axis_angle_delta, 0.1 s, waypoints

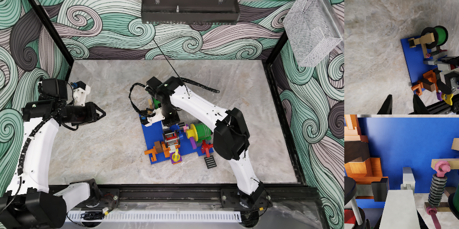R 295 10 109, -1 3 -100, 96 29 0, 28. L 270 265 222, 42 -41 -81, 0 -89 45, 29. Camera -90 0 890, 48 -1 -88, 0 -100 1

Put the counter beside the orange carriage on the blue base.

right position: -0.2 -0.1 -1.5; rotation: -0.71 0.34 -0.62 0.7; gripper: 0.0
left position: 0.0 0.0 0.0; rotation: 0.15 -0.99 0.01 0.6; gripper: 2.9
